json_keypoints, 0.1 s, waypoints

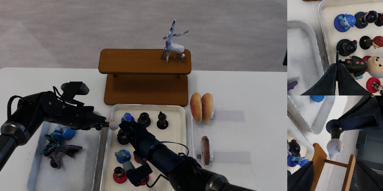R 322 78 159, 63 67 -38, 24 31 92, 50. L 356 179 140, 27 -36 -89, -20 -93 32, 2. Camera 5 -12 866, 52 7 -85, 6 -100 -4
{"right": {"points": [245.9, -3.1, 205.5, 313.3, 67.1, 127.1, 329.9, 88.4, 191.6]}, "left": {"points": [324.4, 222.9, 247.6, 354.3, 169.1, 144.0, 358.6, 189.9, 136.9]}}

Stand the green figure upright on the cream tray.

{"right": {"points": [247.9, -4.2, 206.5, 315.6, 67.4, 129.4, 331.9, 87.8, 195.4]}, "left": {"points": [326.5, 217.4, 254.4, 358.5, 162.8, 151.9, 362.4, 181.2, 145.2]}}
